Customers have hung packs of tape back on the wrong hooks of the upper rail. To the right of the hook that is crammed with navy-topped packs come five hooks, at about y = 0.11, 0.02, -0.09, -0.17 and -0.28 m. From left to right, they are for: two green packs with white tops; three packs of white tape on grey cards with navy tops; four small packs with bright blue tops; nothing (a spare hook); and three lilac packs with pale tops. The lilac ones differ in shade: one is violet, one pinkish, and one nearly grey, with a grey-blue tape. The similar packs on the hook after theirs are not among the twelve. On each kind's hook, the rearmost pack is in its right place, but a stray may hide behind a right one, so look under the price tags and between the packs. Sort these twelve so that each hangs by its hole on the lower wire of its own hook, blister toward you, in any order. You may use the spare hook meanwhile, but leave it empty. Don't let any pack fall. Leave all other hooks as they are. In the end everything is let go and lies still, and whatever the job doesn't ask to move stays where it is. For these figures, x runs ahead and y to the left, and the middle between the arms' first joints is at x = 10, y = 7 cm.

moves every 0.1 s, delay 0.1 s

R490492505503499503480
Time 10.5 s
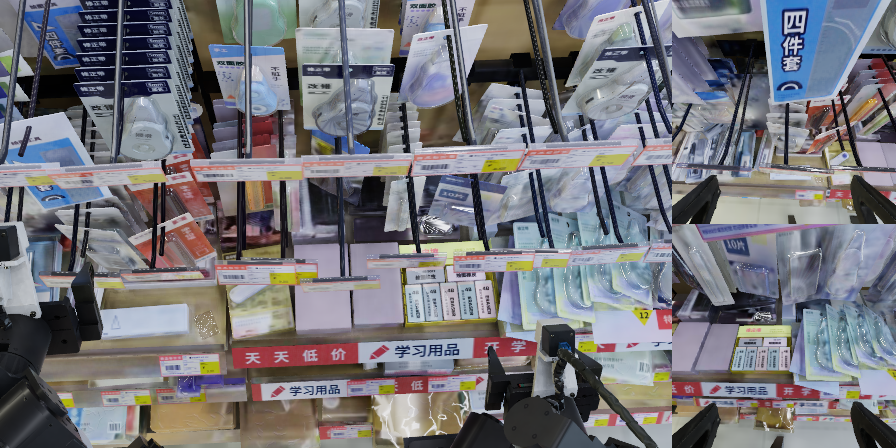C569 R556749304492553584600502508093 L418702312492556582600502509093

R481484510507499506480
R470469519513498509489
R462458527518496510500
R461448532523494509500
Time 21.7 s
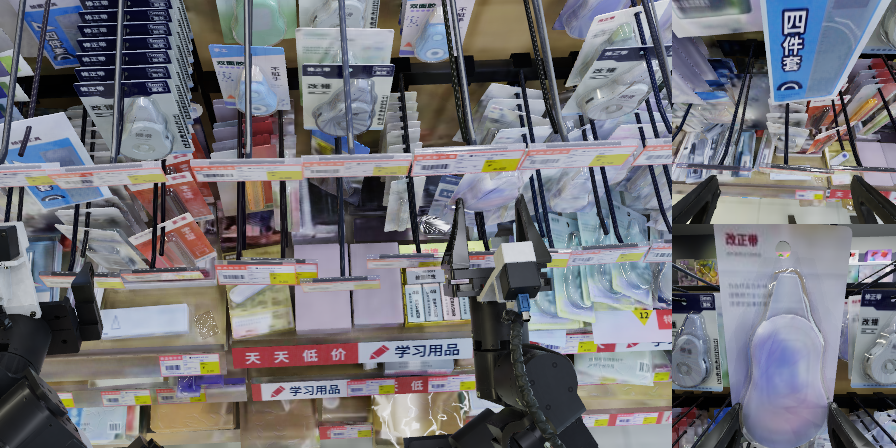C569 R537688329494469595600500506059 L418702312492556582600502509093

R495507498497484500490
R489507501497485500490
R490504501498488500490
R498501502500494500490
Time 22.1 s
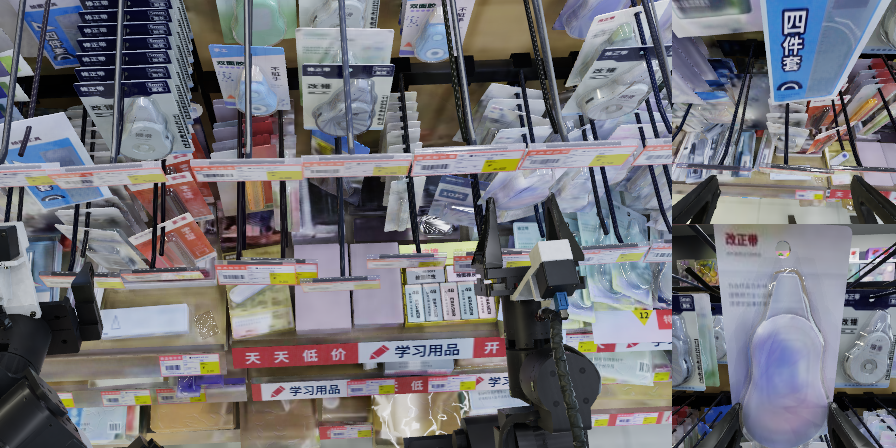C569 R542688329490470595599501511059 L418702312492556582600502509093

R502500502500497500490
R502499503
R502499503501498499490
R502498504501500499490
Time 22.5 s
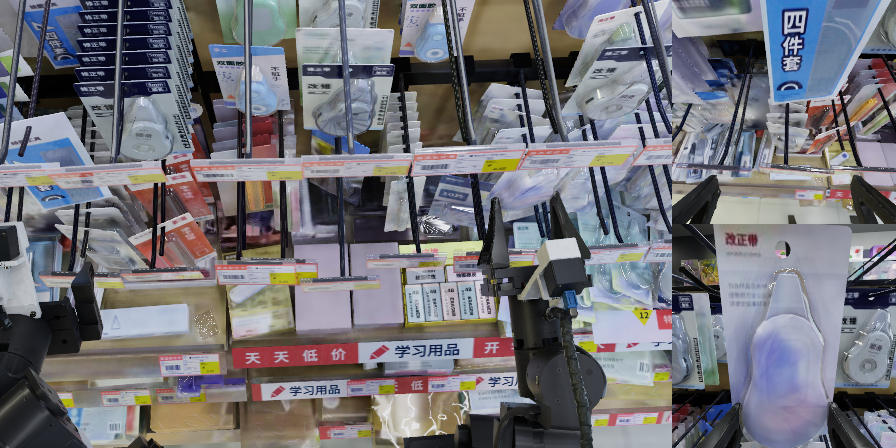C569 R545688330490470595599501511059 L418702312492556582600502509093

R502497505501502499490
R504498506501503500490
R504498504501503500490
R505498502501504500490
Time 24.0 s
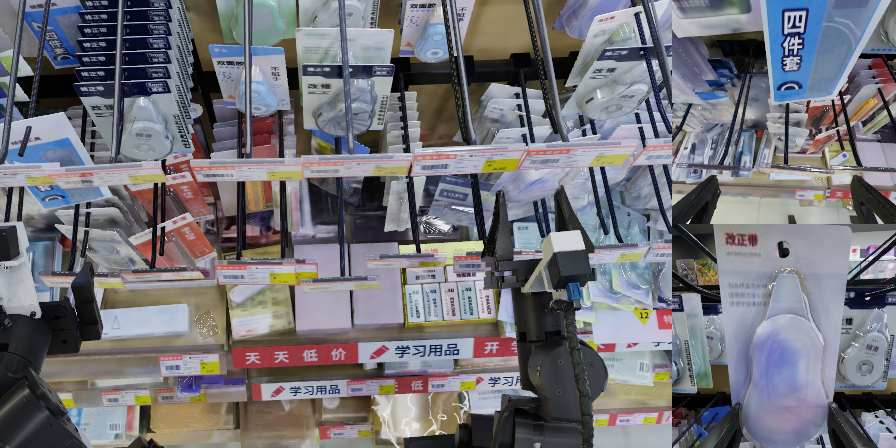C569 R545688331491470595599502510059 L418702312492556582600502509093

R502499501
R502499501
hold
hold
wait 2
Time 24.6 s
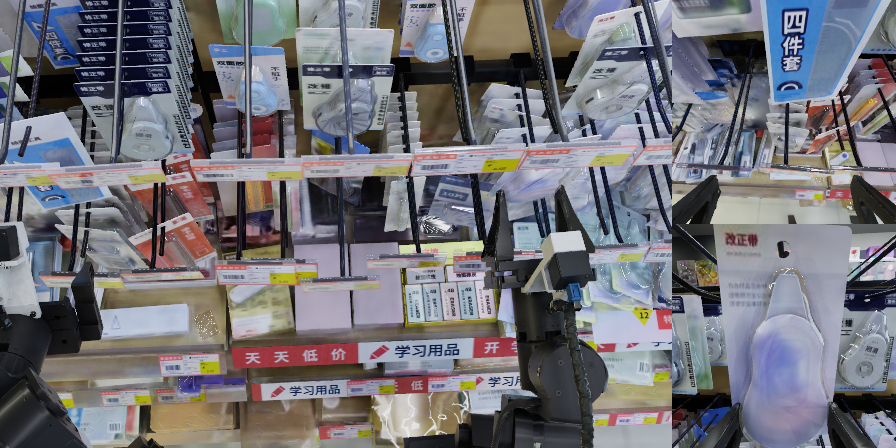C569 R545687331491470595599501510059 L418702312492556582600502509093

hold
hold
hold
hold
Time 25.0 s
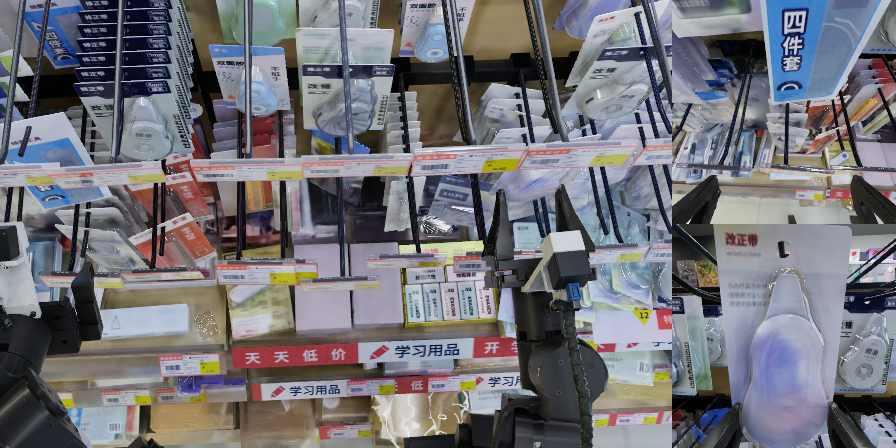C569 R545687331491469595600501510059 L418702312492556582600502509093

R502501503500501500490
R503501506
R503501508
R503502509
R500502508
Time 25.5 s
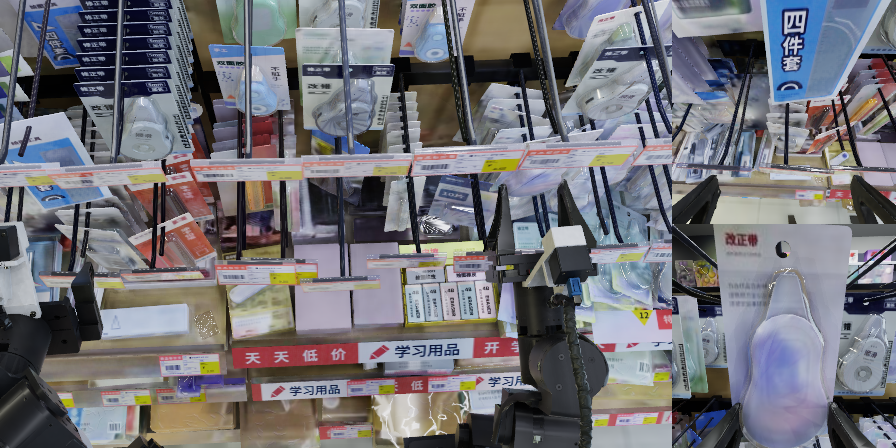C569 R546687333492469595600500509059 L418702312492556582600502509093

R499501506
R498500506
R499500506
R500501506
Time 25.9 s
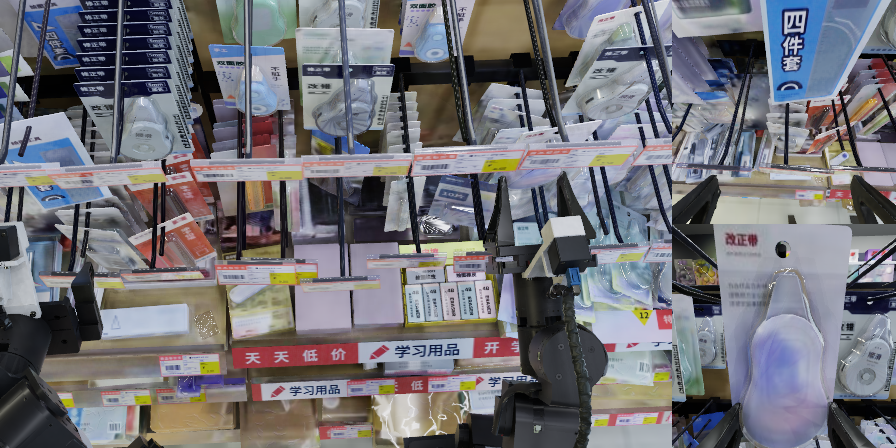C569 R546687335491469595600500509059 L418702312492556582600502509093

R501502506499500501490
R501501503
R500500501
hold
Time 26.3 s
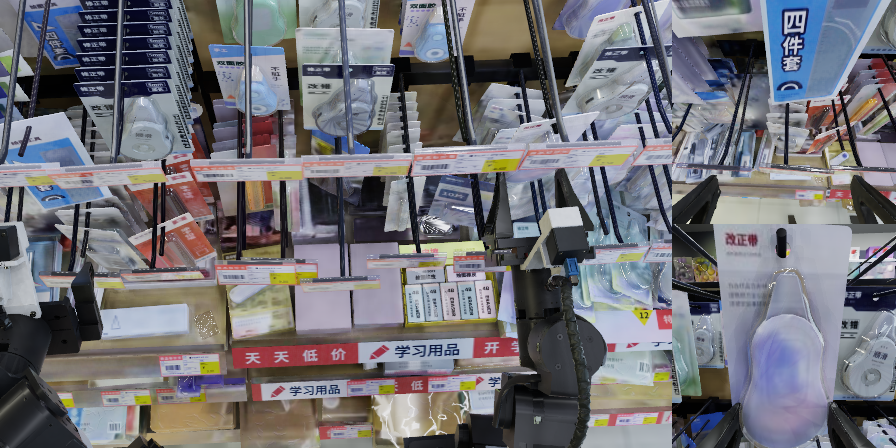C569 R546687337491470595600500509059 L418702312492556582600502509093

R499499498
R500499498
R499499498
R499499498
R499499498
R499499498
R499499498
R499499498
R499499498
R499499498
R499499498
R499498498
R500501510502500500490
R500504523503501500490
R500502536504502500490
R499497543504502500490
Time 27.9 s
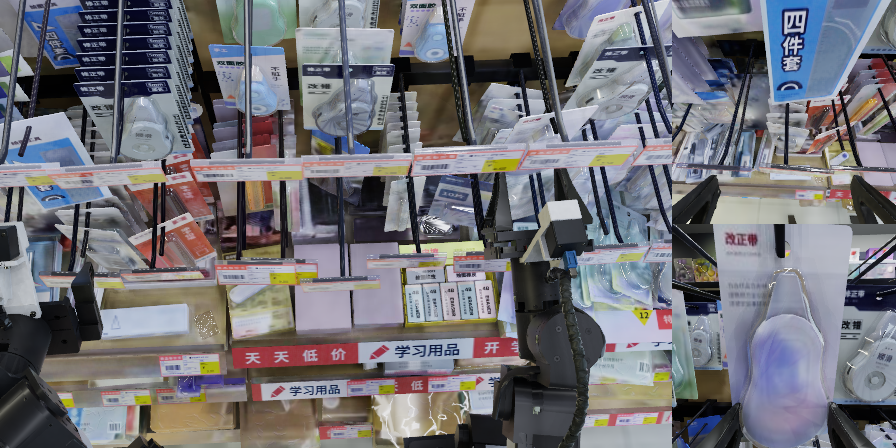C569 R545688341491470595600500509059 L418702312492556582600502509093

R499493538504502500490
R500491530504502500490
R500493517503502500490
R500494508502501500490
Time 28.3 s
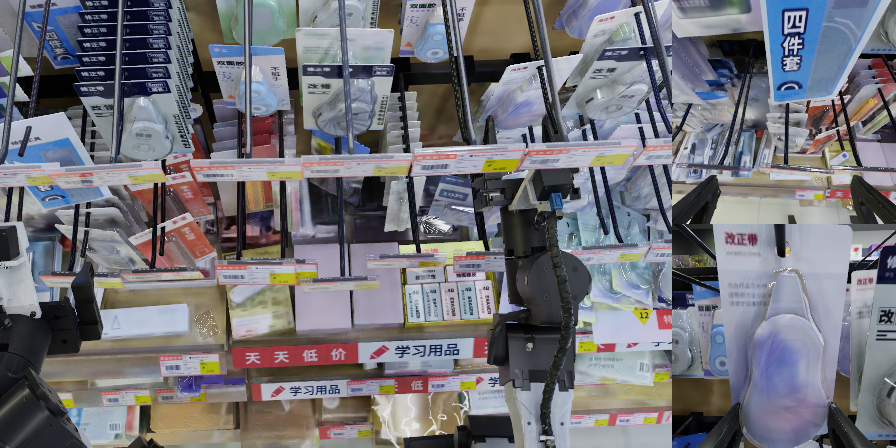C569 R544690355491470595600500509059 L418702312492556582600502509093

R500495501501501500514
R500498500500501500513
R500498499500501500510
R500498499
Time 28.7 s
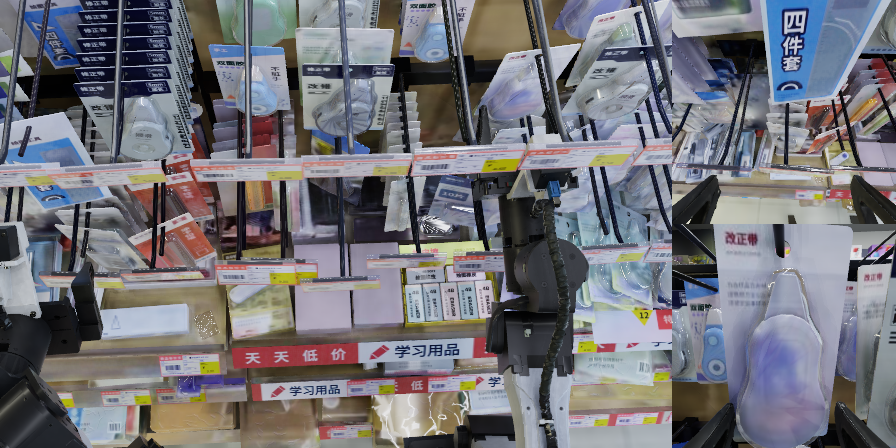C569 R544690358491470595600500509071 L418702312492556582600502509093

R500498499
R500498499
R501508489496501500500
R501519479493502500500
R493516470494501500500
R484514469496500500500
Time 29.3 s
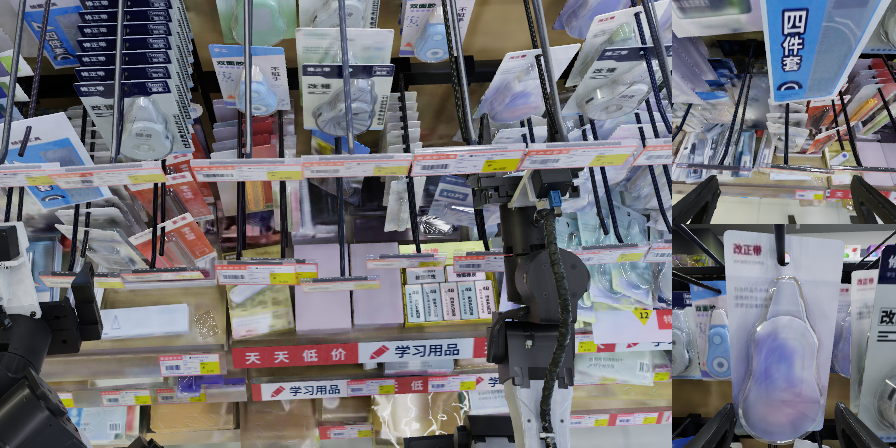C569 R544689353492470595600500509071 L418702312492556582600502509093

R473509481497506500485
R470506490497513500485
R479510500495517500492
R490506502497519500500
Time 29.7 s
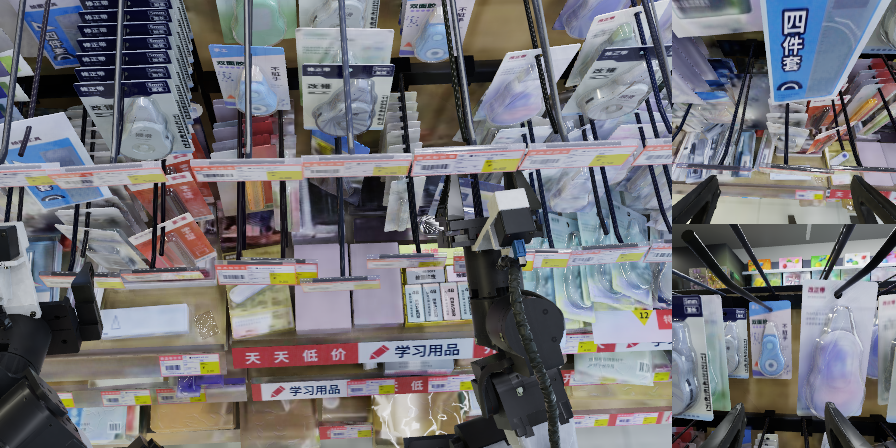C569 R530687342487466593599501514057 L418702312492556582600502509093

R494500501499517501500
R486495498501512503500
R479492496501507503500
R477491497502506503500
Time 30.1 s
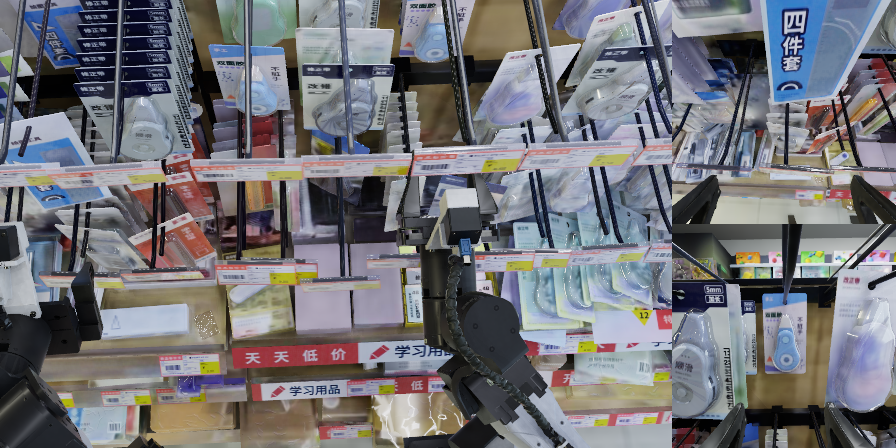C569 R522688342495469595600501505057 L418702312492556582600502509093

R476490496502504503500
R474491496502503503500
R472492496501502503500
R471493497501502502500
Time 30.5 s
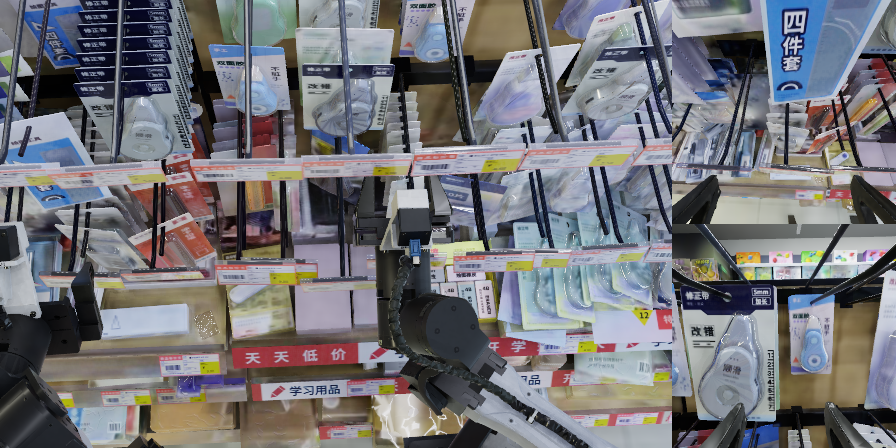C569 R510687342496469595600502505057 L418702312492556582600502509093

R470495498
R471495497
R471494497501501502500
R470494498
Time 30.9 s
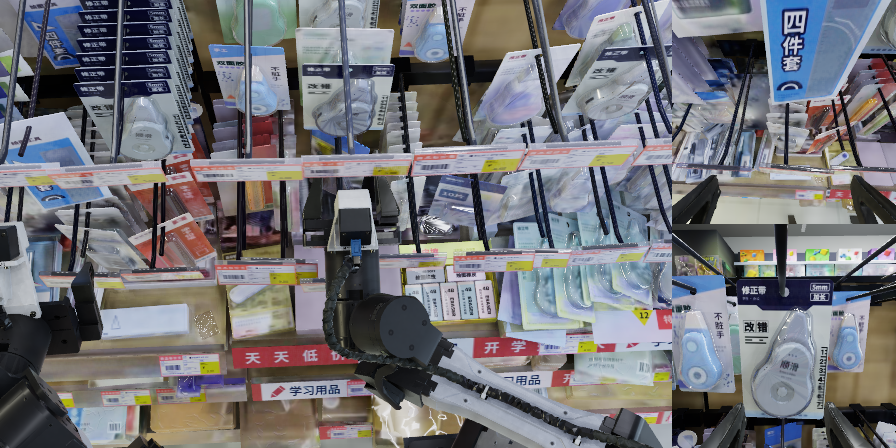C569 R497688341495470595600501505057 L418702312492556582600502509093

R468496500501499501500
R466498501
R464499501500498499500
R467499509500498498500
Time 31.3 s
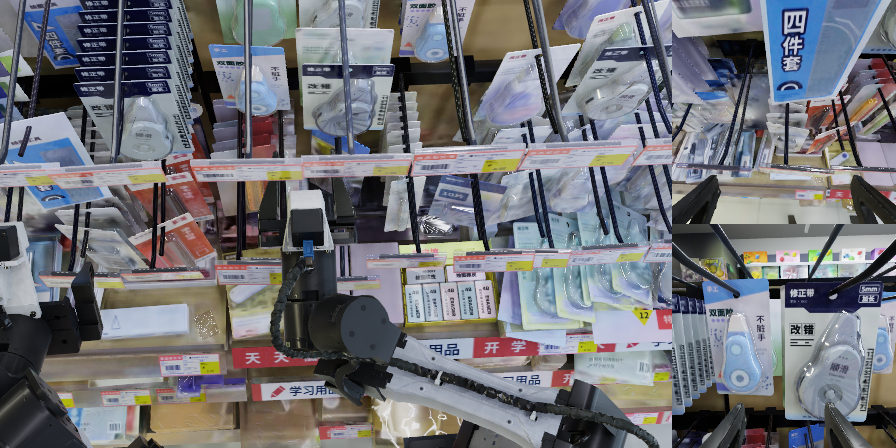C569 R485687341495469595600502506057 L418702312492556582600502509093

R473499515500497498500
R479500518500497497500
R480502517500496497500
R481503515500495496500
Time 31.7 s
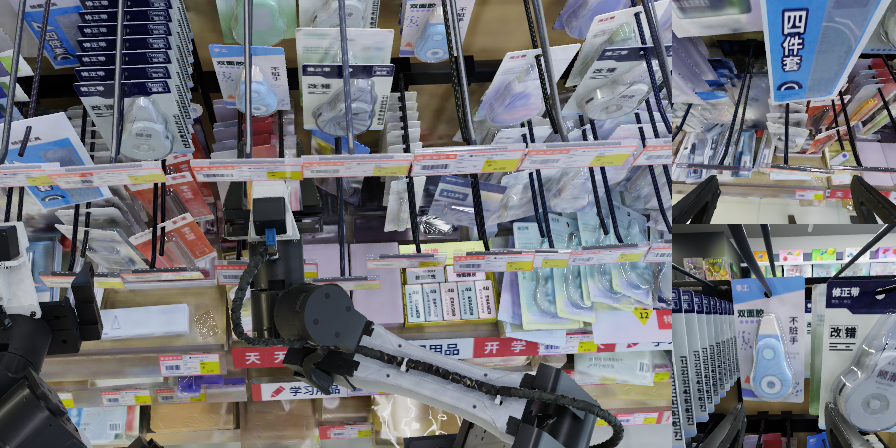C569 R478686344494469595600502507057 L418702312492556582600502509093

R484504514500495496500
R488504514499496496500
R491503513499496497500
R491503512499496497500
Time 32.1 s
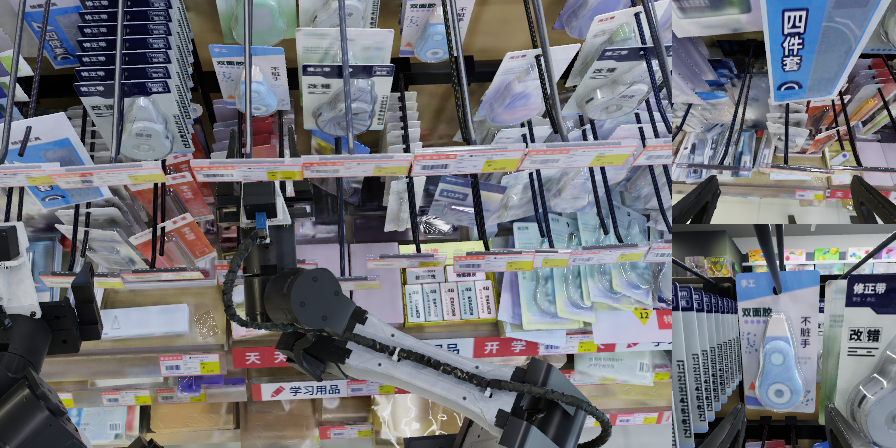C569 R476686348493470595600501508057 L418702312492556582600502509093

R491504512500496497500
R491505510500497497500
R492506508499498497500
R495505506499499498500
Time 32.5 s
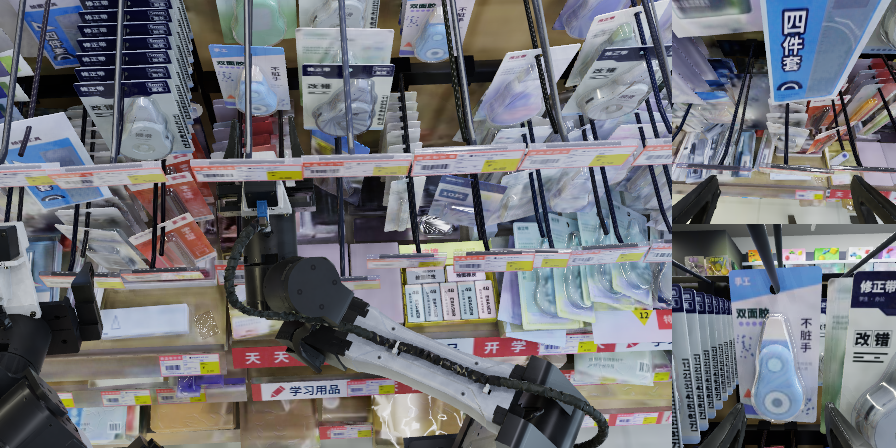C569 R475686350493470595600500508057 L418702312492556582600502509093

R496503505
R496503505
R496503504
R495504504
R495504504
R495504504
R495504504
R495504504
R495504504
R495504504
R495503503
R496502502
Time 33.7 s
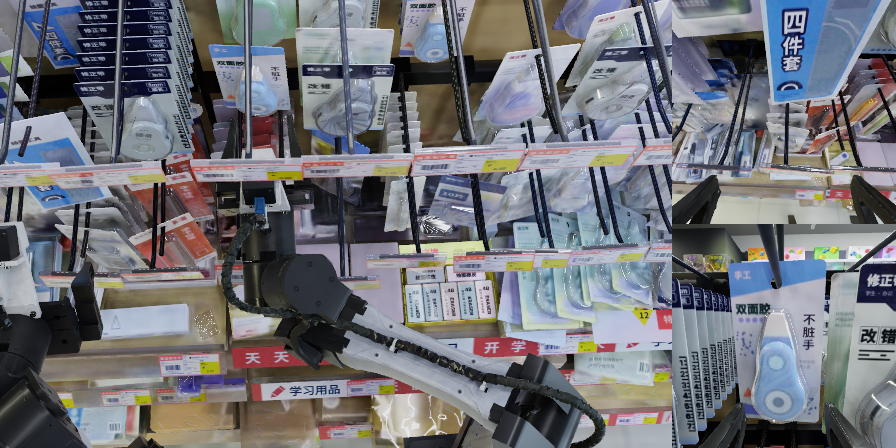C569 R475687351493470595600500507057 L418702312492556582600502509093

R497501501
hold
hold
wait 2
R498500504
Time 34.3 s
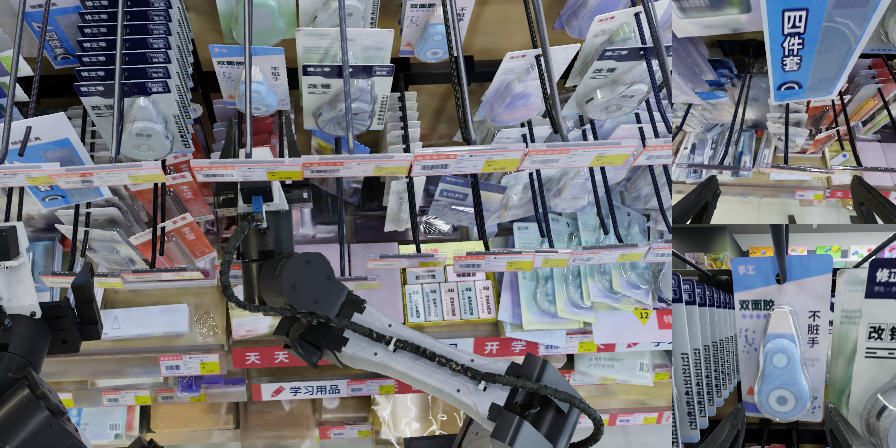C569 R474688352492470595600499508057 L418702312492556582600502509093

R498500507
R498500510
R497500509500499500500
R497500507
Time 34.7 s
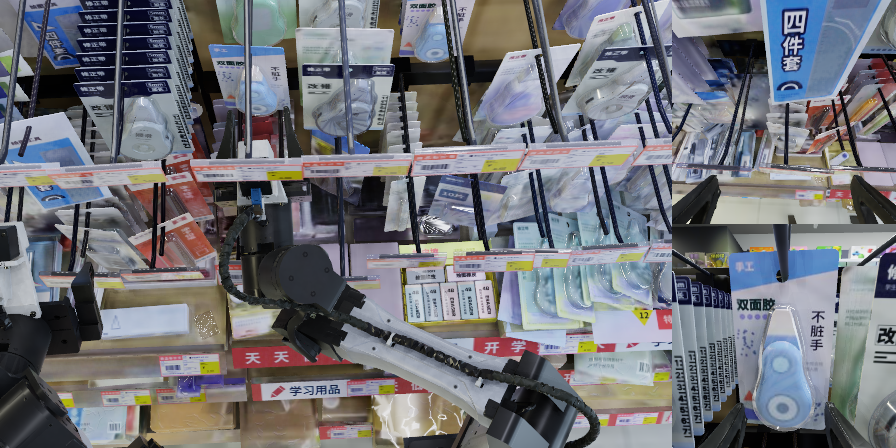C569 R474688354492470595600499508057 L418702312492556582600502509093

R498500506
R499500506
R500501504500500500468
R500501502500500500468
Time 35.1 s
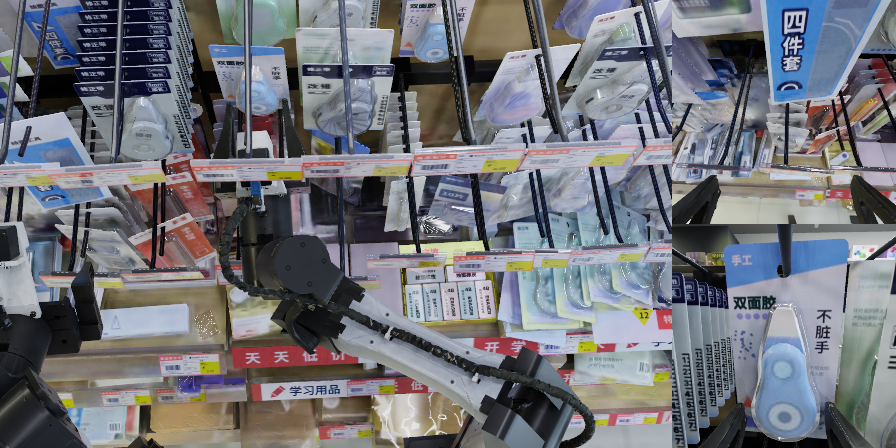C569 R474688356492470595600499508050 L418702312492556582600502509093

R500501500500500500482
R500501500500500500482
R500501500500500500482
hold
R504502486500502500490
R508503472499504499490
R511503459499505499490
R512503451498505499490
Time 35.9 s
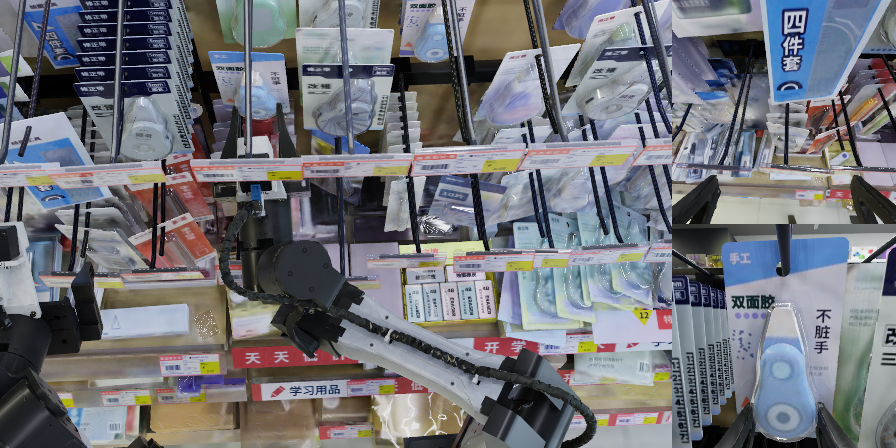C569 R474688353492470595600499508043 L418702312492556582600502509093

R512503463498505499490
R512502467498506499490
R512501466498505498490
R511496463498504499490
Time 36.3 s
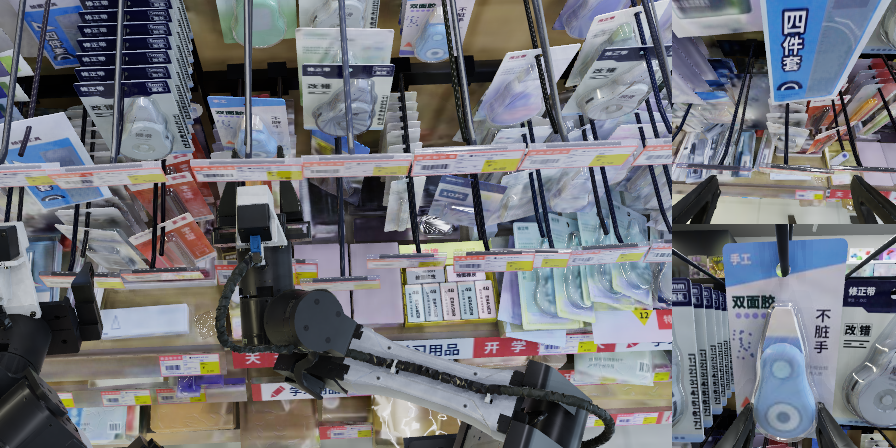C569 R474687340492470595600499508043 L418702312492556582600502509093

R512492463498503500490
R513496468498503499490
R513502472498502498490
R527508481498501496490
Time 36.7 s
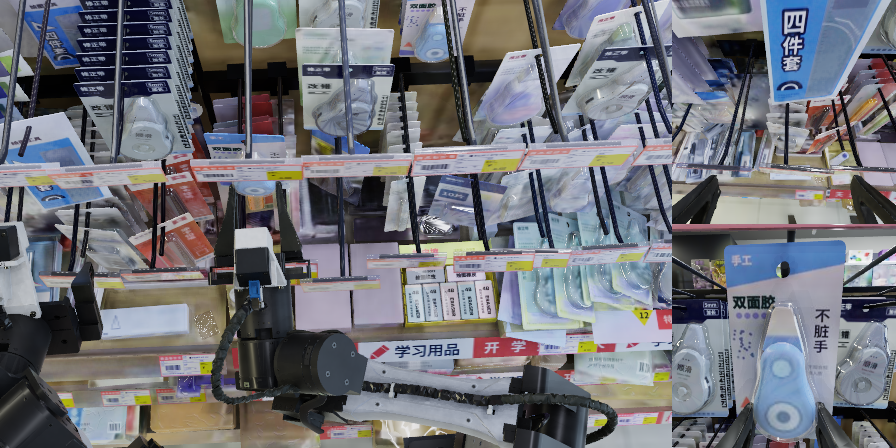C569 R475685329492469595600500509043 L418702312492556582600502509093

R541510489498500495490
R553508496499500497490
R554505498499499498490
R545510501499498497490
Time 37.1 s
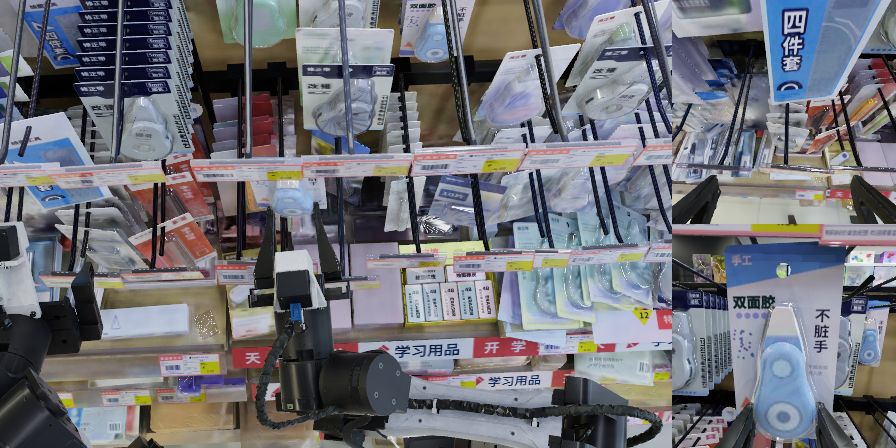C569 R487687326491470595600497509043 L418702312492556582600502509093

R536515502498496494490
R532518502498495493490
R531519502498495493490
R531519502497495494490
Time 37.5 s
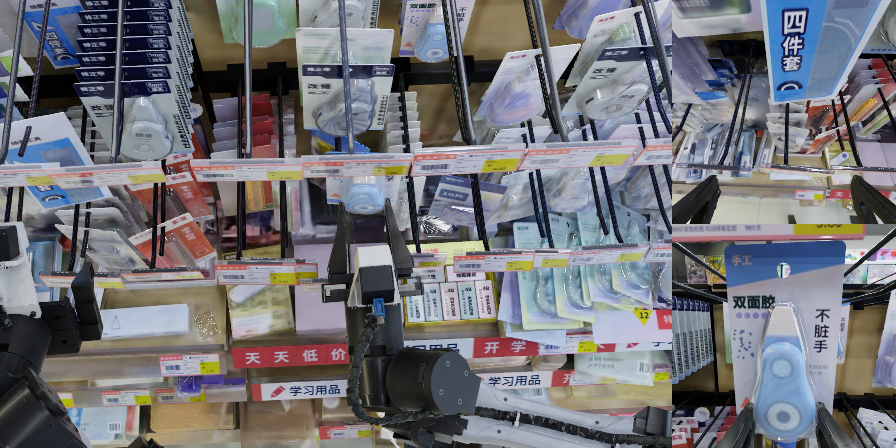C569 R505687327491471595600498509043 L418702312492556582600502509093

R528519502497495494490
R523518502496494495490
R514518502497494495490
R511509503498495497490
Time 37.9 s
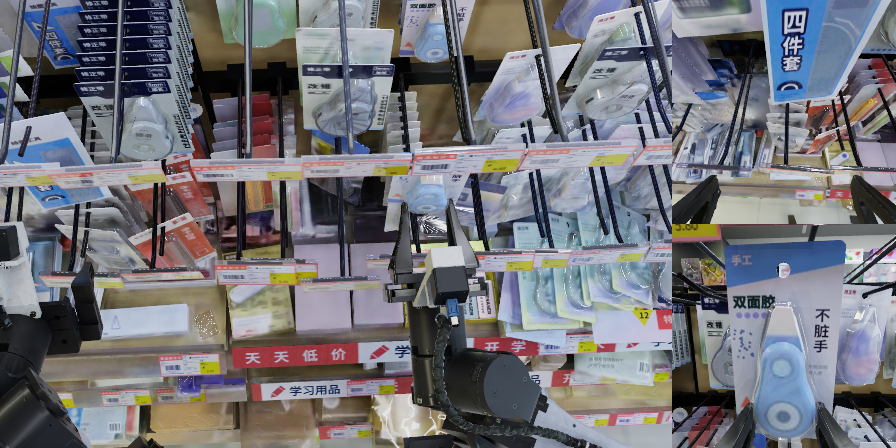C569 R520688328491470595600500509043 L418702312492556582600502509093

R516499503500497500490
R516493503501499502490
R513488502502500503490
R504492500502499502490
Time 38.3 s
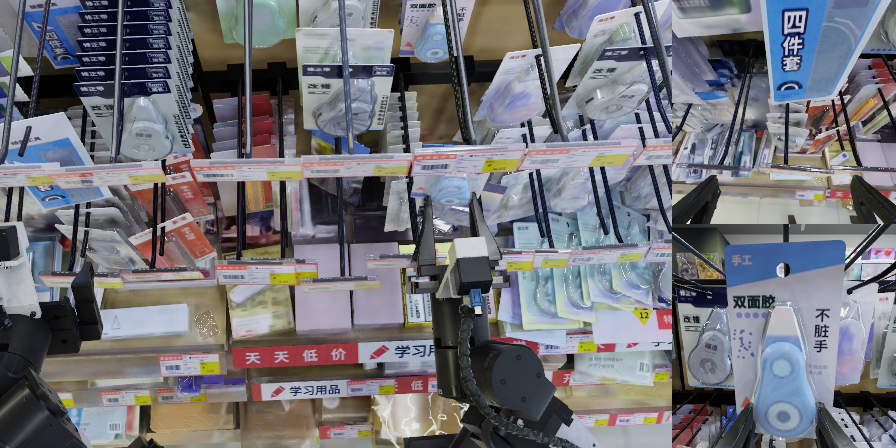C569 R525688330493471595600499507043 L418702312492556582600502509093

R499497499
hold
hold
hold
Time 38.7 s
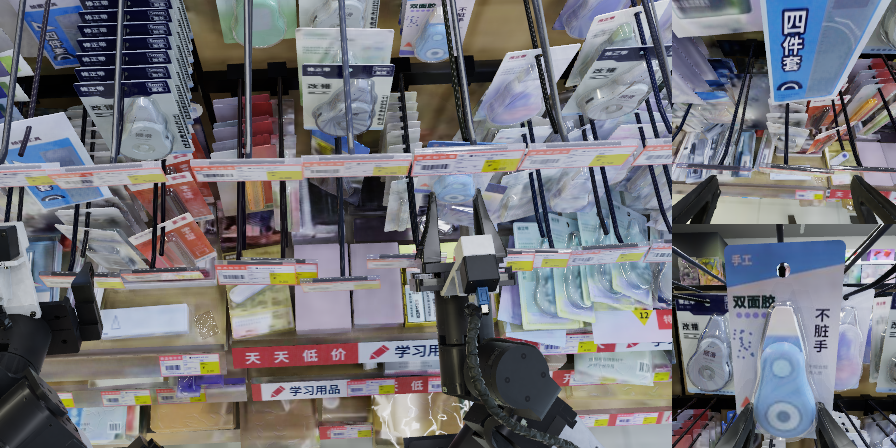C569 R526687330492470595600500508043 L418702312492556582600502509093

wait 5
R501498501501501502490
R501497503502502502490
R501498505501502502490
R500500507
R499501507500503501490
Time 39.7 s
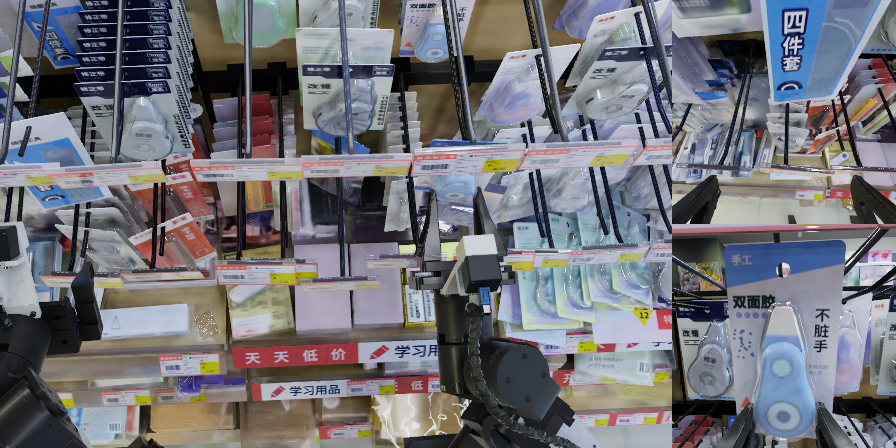C569 R526686330493468595600501508043 L418702312492556582600502509093

R500499506
R500498507502502502490
R501498507502503502490
R500500508501503501490
